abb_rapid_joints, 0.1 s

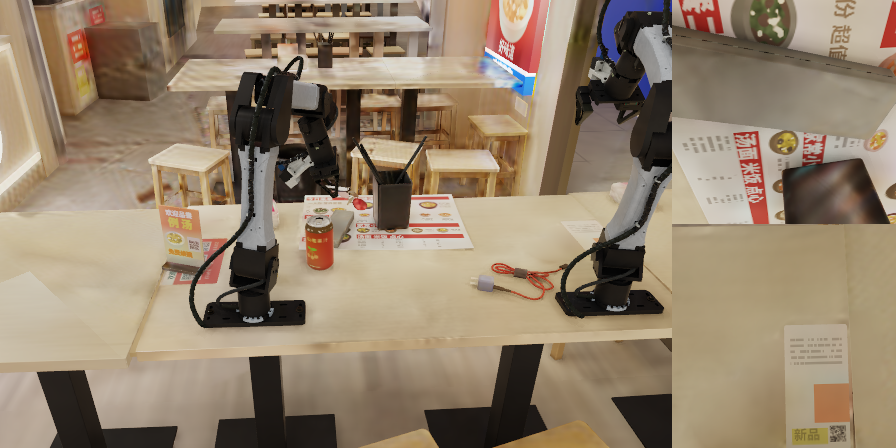R joints -12 76 98 -84 -6 -11, 273 -403 306, 48 0 -88, 0 -100 1, 93. L joints -21 103 85 -62 14 -109, 330 188 123, 7 -29 -95, 99 -5 9, 36. Camera -886 240 688, 88 -4 -48, -5 -100 0
T_ROB_R: MoveAbsJ [-12.5,76.3,98.3,-84.0,-5.9,-11.4], vmax, fine, tool0;
T_ROB_R: g_MoveTo 93.2;
T_ROB_L: MoveAbsJ [-20.8,102.6,84.9,-62.4,14.4,-108.6], vmax, fine, tool0;
T_ROB_L: g_MoveTo 36.0;

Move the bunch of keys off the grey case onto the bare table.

T_ROB_L: MoveAbsJ [-21.8,93.6,82.0,-70.0,15.0,-105.6], vmax, fine, tool0;
T_ROB_L: g_MoveTo 0.0;
